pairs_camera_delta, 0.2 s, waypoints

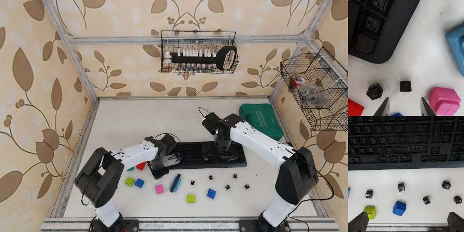R 192 186 839, 1 64 77, 100 0 -1, 94. L -73 272 891, -1 64 77, 51 66 -55, 36. Camera 905, -1 -63 -78

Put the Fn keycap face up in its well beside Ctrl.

R: position x=+0 y=+0 z=+0 rotation rx=+0.0 ry=-0.1 rz=+0.0 | L: position x=-1 y=+8 z=+6 rotation rx=+0.2 ry=+0.1 rz=-0.2
